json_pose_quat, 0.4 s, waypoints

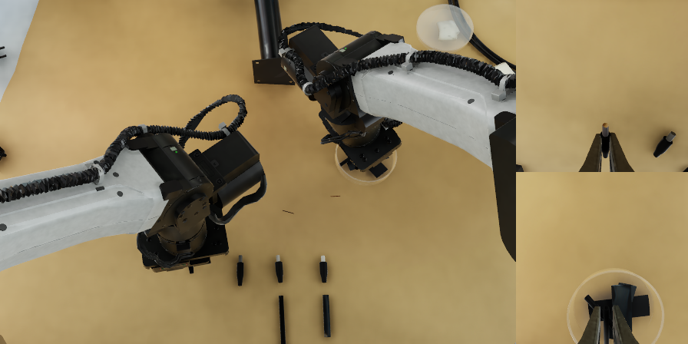R 341 -150 32, 18 -31 -93, -85 -53 1, 12. L 172 103 31, -5 6 -100, 21 -98 -6, 8. Camera 2 -3 711, 40 2 -92, 1 -100 -1
{"right": {"position": [0.341, -0.150, 0.032], "rotation": [0.093, 0.860, -0.477, 0.159], "gripper": 0.012}, "left": {"position": [0.172, 0.103, 0.031], "rotation": [0.030, -0.994, -0.104, 0.021], "gripper": 0.008}}

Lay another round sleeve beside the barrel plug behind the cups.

{"right": {"position": [0.341, -0.151, 0.031], "rotation": [0.094, 0.860, -0.476, 0.159]}, "left": {"position": [0.162, 0.091, 0.026], "rotation": [0.004, -1.000, -0.012, 0.003], "gripper": 0.004}}
